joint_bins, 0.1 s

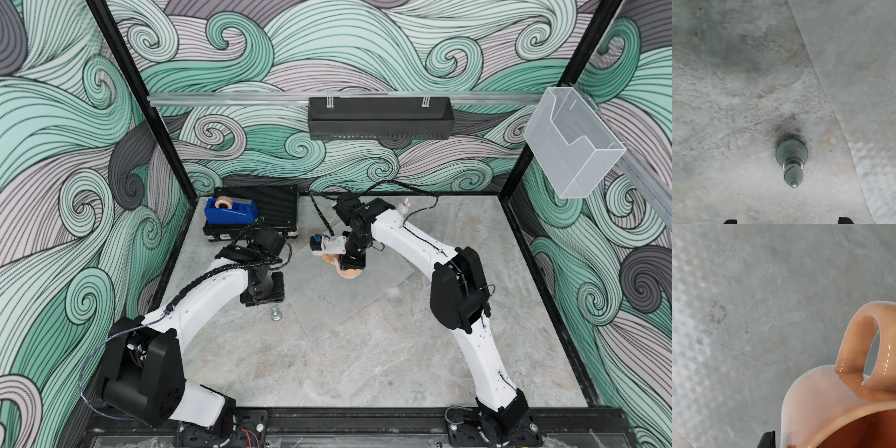R joints 37 133 121 -66 -12 -49, 378 23 98, 5 29 -96, 100 -6 4, 10. L joints -21 84 61 -57 -6 -28, 273 220 112, 22 3 -98, 14 -99 0, 47. Camera -128 36 876, 64 1 -76, 0 -100 -1

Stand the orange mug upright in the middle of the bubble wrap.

127 131 132 126 127 125 1 127 128 128 128 128 129 122
